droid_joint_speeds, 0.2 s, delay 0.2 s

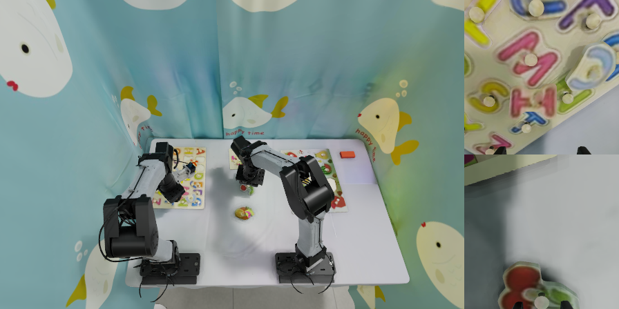R joints 31 111 73 -51 0 44, 298 -50 27, 1 1 -100, -23 -97 -1, 26. L joints 3 85 53 -58 0 48, 235 240 69, -1 0 -100, -71 -70 1, 50. Camera -115 18 930, 52 0 -85, -1 -100 0

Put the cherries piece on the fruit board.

[-0.01, 0.01, 0.02, -0.01, -0.02, -0.01, 1.00, 0.00, 0.00, 0.00, 0.00, 0.00, 0.00, 0.48]
